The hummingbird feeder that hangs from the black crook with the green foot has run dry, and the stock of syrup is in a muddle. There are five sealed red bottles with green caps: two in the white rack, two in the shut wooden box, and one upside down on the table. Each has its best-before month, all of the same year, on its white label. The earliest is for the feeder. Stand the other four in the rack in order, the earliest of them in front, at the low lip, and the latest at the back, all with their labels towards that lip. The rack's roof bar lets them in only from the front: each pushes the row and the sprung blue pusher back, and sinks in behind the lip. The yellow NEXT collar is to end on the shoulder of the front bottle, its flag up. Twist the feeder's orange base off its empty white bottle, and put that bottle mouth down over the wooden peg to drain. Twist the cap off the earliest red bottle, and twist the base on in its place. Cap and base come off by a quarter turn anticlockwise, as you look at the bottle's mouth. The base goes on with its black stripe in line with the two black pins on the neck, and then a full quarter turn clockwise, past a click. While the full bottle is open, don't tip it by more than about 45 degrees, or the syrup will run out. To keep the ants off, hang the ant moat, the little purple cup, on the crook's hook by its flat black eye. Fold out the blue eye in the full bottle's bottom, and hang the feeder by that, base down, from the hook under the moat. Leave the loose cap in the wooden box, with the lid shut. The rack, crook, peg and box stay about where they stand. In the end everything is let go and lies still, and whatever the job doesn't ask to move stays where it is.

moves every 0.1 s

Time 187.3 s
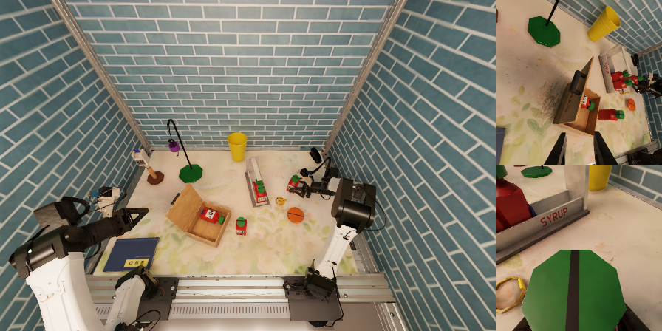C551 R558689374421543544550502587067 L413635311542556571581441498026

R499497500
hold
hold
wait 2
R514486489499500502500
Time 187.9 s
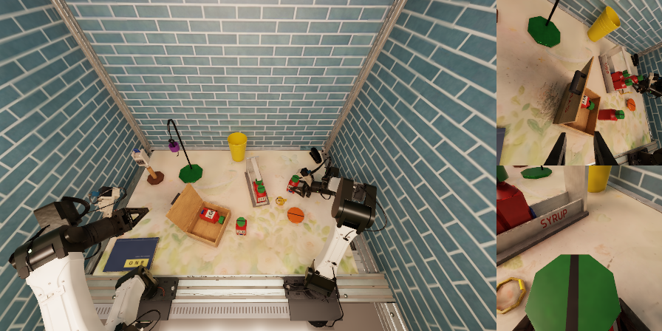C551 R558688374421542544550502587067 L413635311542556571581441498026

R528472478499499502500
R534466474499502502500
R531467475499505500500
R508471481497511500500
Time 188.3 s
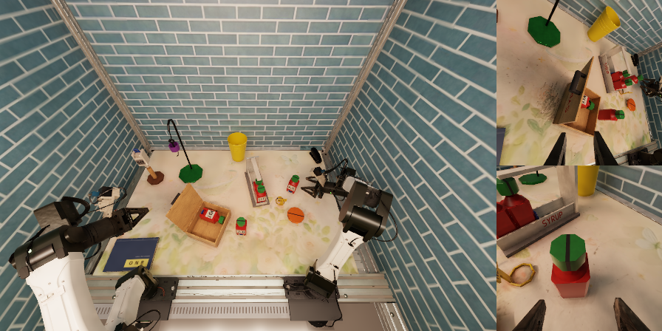C551 R570678368424542550556501583067 L413635311542556571581441498026

R490475489496516500500
R485480496495521500500
R491481508496525498500
R498484514497529498500
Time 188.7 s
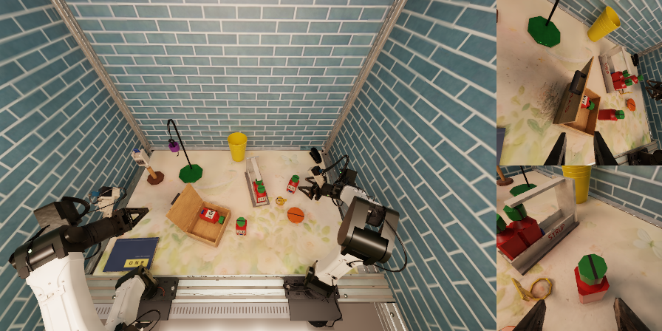C551 R564670363434544561569504572067 L413635311542556571581441498026

R501487514497532499500
R503490513497533499500
R504490513497534498500
R506492512497535498500
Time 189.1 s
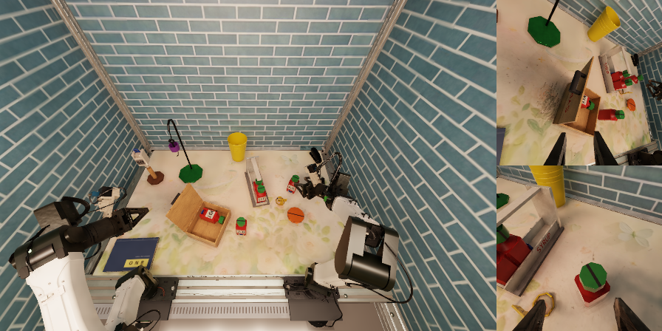C551 R560666363452547574585506551067 L413635311542556571581441498026

R507495510497535498500
R509498508497535498500
R510499506497536497500
R510502504497536497500
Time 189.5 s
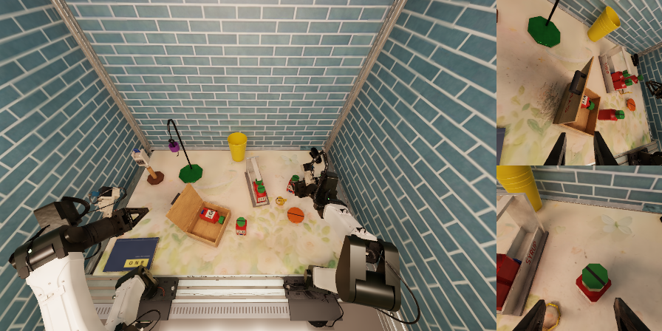C551 R556665364474552581596507526067 L413635311542556571581441498026

R510504502497536496500
R511506503497536496500
R511506505498536496500
R512504504499536496500
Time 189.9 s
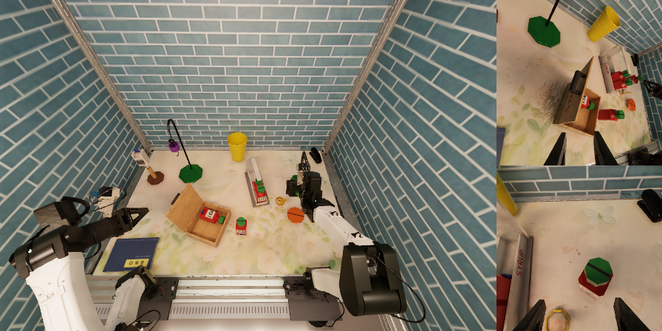C551 R553667364497556583600505500067 L413635311542556571581441498026

R511503505500537496500
R510506504499537496500
R510506504500536496500
R513505502501529496500
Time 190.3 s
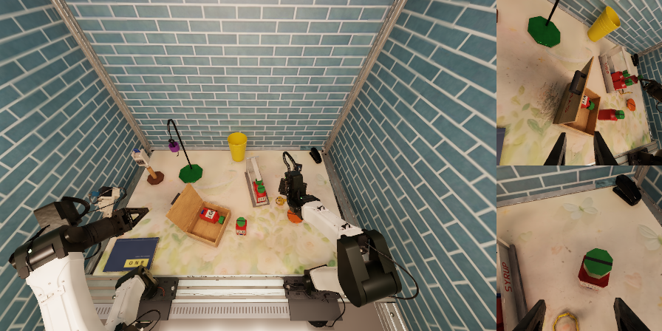C551 R550670364519559579596503474067 L413635311542556571581441498026

R514505501501523496500
R512505501501518496500
R507504503502515496500
R504505504502512496500
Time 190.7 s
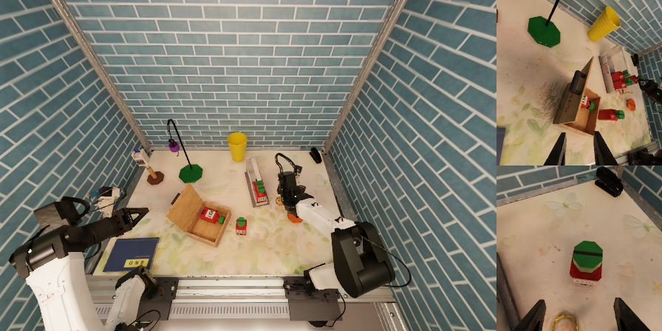C551 R551673363530559575592502461067 L413635311542556571581441498026

R504505504501511496500
R504504504501511495500
R503503505501510495500
R504501504502508495500
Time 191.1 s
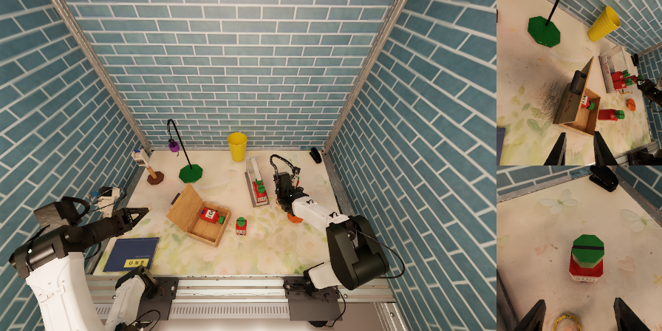C551 R550675363535560572590502455067 L413635311542556571581441498026

R505499504502507496500
R506497504502506496500
R505498504502505495500
R505497505502504495500
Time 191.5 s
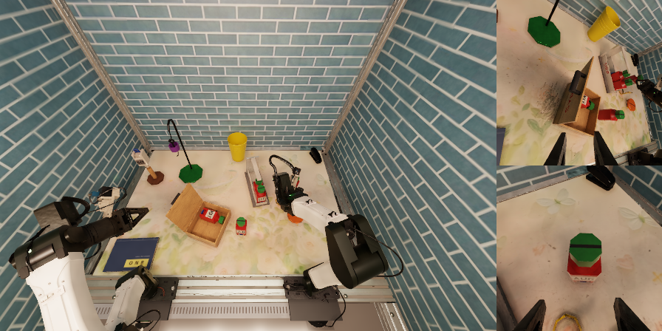C551 R551675363536560571588502453067 L413635311542556571581441498026

R504497505502504495500
R504497505502503496500
R503497503502502497500
R502497502
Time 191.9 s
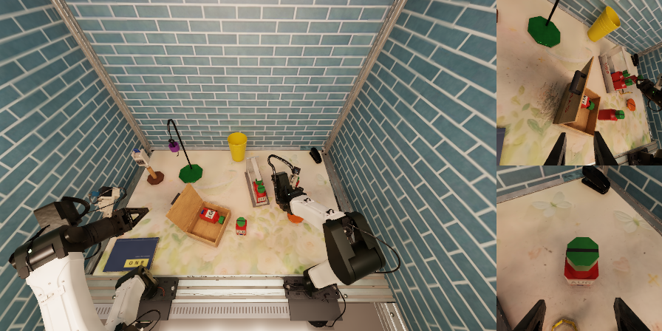C551 R552675364541558571587499451067 L413635311542556571581441498026

R501498502
hold
hold
hold
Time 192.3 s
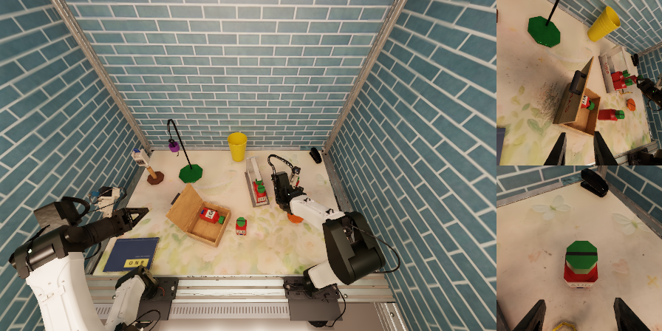C551 R552674364541557571587499450067 L413635311542556571581441498026

hold
hold
R506510508499501500500
R512519515
R511517514
